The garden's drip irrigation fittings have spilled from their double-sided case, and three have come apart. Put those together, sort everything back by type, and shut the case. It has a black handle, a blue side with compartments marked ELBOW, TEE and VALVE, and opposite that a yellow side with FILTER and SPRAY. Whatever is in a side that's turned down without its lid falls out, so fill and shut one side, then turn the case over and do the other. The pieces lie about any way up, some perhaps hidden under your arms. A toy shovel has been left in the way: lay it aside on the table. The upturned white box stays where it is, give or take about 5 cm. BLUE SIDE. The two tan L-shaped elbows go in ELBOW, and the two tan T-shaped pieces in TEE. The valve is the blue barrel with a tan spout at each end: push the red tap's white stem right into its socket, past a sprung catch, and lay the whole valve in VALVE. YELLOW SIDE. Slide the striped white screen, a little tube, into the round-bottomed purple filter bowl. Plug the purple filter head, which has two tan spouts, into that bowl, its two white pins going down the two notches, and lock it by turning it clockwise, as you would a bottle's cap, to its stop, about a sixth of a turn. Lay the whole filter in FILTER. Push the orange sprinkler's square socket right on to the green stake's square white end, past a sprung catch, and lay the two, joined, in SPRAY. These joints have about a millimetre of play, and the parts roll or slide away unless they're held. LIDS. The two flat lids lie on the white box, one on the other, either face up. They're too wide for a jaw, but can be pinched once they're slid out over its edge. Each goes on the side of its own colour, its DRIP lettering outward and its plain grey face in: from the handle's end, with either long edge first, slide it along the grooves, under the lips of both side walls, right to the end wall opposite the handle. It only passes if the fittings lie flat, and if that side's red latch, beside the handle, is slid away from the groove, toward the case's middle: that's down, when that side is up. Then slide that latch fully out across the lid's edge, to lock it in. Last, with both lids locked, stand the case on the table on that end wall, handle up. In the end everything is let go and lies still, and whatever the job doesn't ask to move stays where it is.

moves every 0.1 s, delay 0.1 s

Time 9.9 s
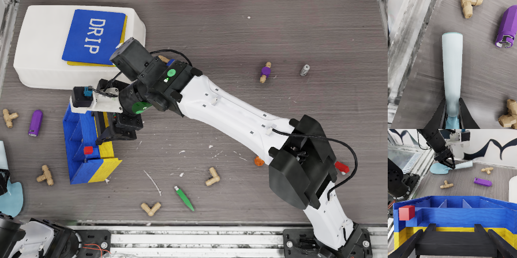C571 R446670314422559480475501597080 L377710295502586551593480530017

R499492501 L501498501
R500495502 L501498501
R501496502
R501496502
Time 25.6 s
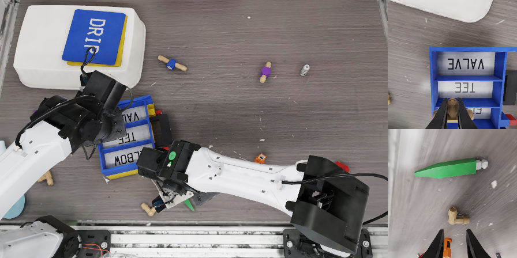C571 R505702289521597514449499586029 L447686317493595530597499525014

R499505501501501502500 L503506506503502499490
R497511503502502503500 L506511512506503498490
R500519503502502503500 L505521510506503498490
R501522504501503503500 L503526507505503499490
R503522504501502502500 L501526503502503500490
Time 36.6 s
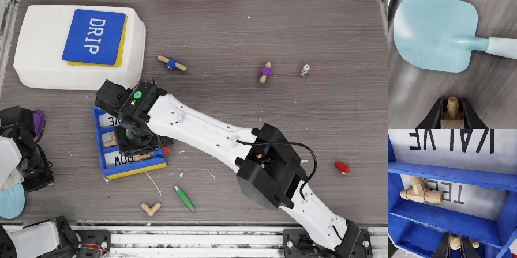C571 R463698306475596487592527528014 L400712291478597489452499588029

R499500500499500500511 L500500500500500500471
R499500500499500500509 L500500500500500500487
L500500500500500500487
L500500500500500500487
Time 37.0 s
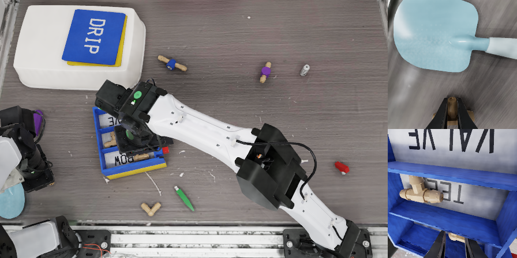C571 R463698306476596487592527528025 L400712291478597489452499588014

hold
hold
R500503500
R500504500
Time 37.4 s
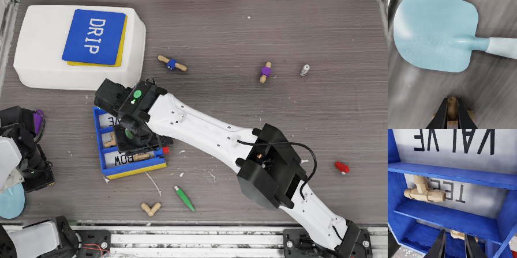C571 R462697306475596488592527528025 L400712291478597489452499588014

R500504499
R500504499
R500504499
R500504500
R501504500
R500504500
R500504499
R500504500
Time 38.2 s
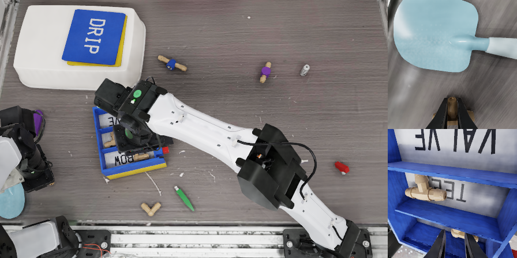C571 R462697306475596487592528528025 L400712291478597489452499588014

R501503500
hold
hold
hold
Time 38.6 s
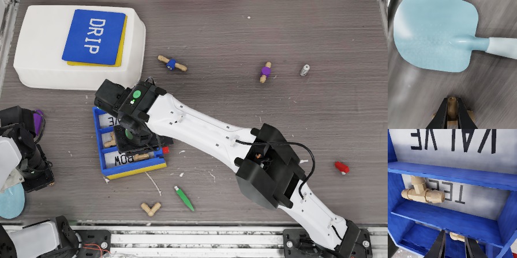C571 R462698306476596487592527528025 L400712291478597489452499588014

R507492496499500497500 L503491493496502499490
R513485493497500494500 L506482487493504498490
R512468497500498496500 L511469491493510498490
R509456502502497500500 L514459500497516499490
R528464505506494501500 L520458509499522500490
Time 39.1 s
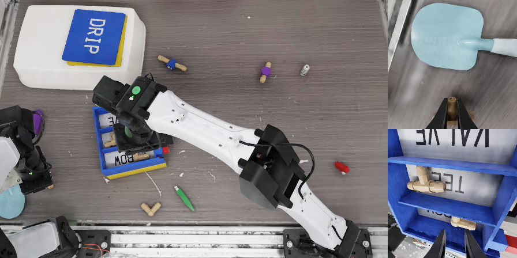C571 R463692305477596486592526528025 L402707289479597485456504590014

R549476505508491500500 L524462511499526500490
R574486502508491497500 L528467512499528500490
R577481507510491500500 L530470514500529501490
R576482507511490501500 L532472516501530501490
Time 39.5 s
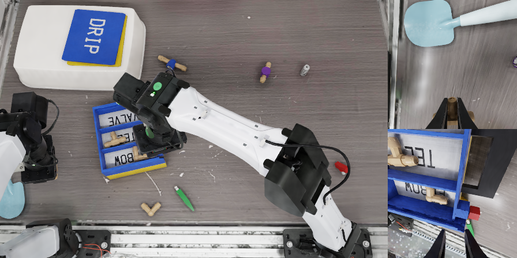C571 R480689303483597484592521534025 L410697294476597493482503598014

R576487505510489500500 L533474519501531501490
R578494502509489499500 L533476520501532501490
R579497501508489498500 L534478521501532501490
R580498501509488497500 L535481521501533501490
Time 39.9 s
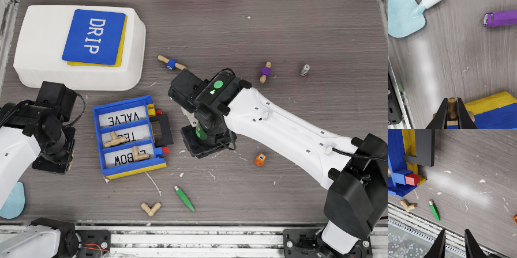C571 R506687302486598487590518540025 L422690301476597503516501599014

R579498500509487497500 L537483522501534501490
R580500499508486497500 L538484522502535501490
R581501498507485496500 L540485523502535501490
R581503498507484496500 L541487525503536500490
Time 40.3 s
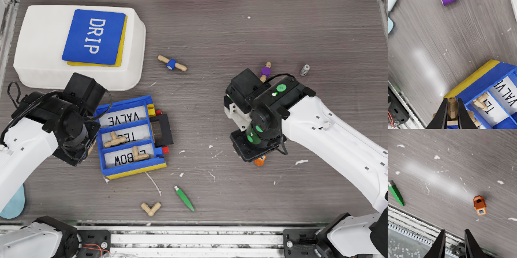C571 R532687301490599491588513546025 L434686306479597511549501587014

R581504495507483495500 L542488527503536500490
R581506494506482494500 L544490528504536499490
R580507495506481493500 L546491528504537498490
R580510497507482493500 L546494528505537497490
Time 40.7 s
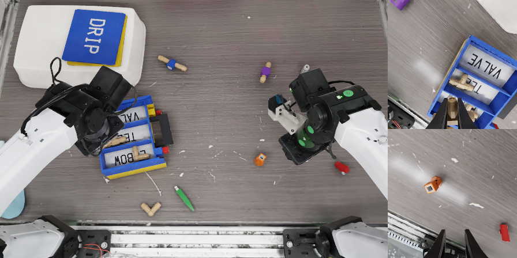C571 R558689302493600496585508552025 L446684312483597517577502564014

R580513498507484493500 L546496528506536497490
R571517500507488493500 L541500526506532497490
R561521501507492493500 L538503524506527496490
R538522496504496495500 L527505517504518497490
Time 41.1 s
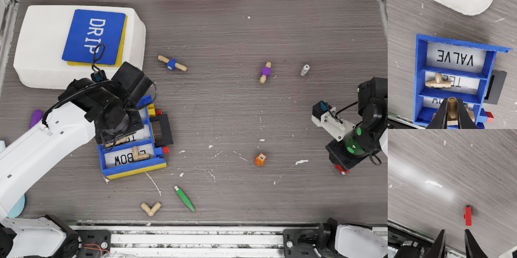C571 R583694300498600500584501555025 L456686317490597522593502536014

R520523491500499498500 L518505511503510497490
R508515493 L512502508503505498490
R504509496 L509500507503503498490
R503504498 L508500505503502498490
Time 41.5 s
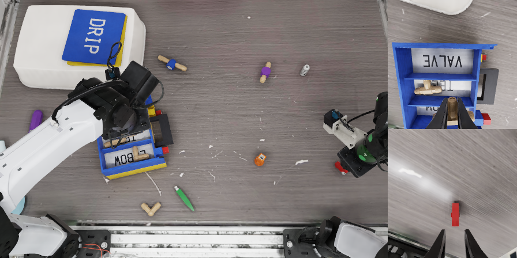C571 R590699299500600500584500555025 L460688319493597523596501526014

R502503498 L508499505502502498490
R502503497 L507499504502502498490
R501503496 L507499504502502498490
R501502496 L507499504
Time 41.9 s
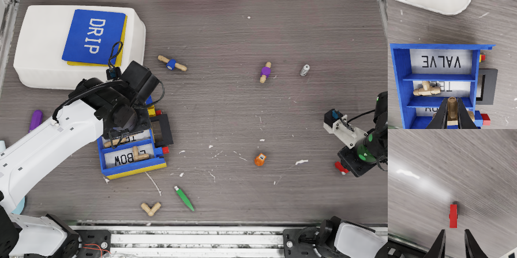C571 R590700299500600501583499555025 L460688320494597523597500526014

R501501497 L505499503
L503499502
L501499501
hold
